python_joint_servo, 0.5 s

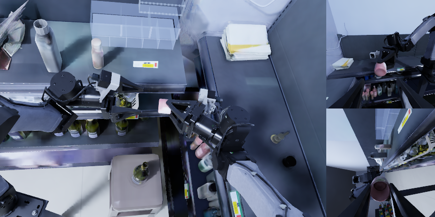R joints 19 90 47 27 -50 76, 350 -50 219, 34 93 -16, -3 -16 -99, 42. L joints -20 100 39 75 56 -10, 329 44 238, 22 -97 11, -97 -22 -3, 68. Camera 4 0 828, 48 -4 -88, 25 -95 18
right.servo_j([0.329, 1.563, 0.824, 0.477, -0.874, 1.323])
right.gripper.move(0.042)
left.servo_j([-0.347, 1.745, 0.688, 1.305, 0.984, -0.179])
left.gripper.move(0.068)

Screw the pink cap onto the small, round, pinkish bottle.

right.servo_j([0.335, 1.521, 0.827, 0.537, -0.898, 1.347])
right.gripper.move(0.000)
left.servo_j([-0.357, 1.763, 0.693, 1.344, 0.991, -0.200])
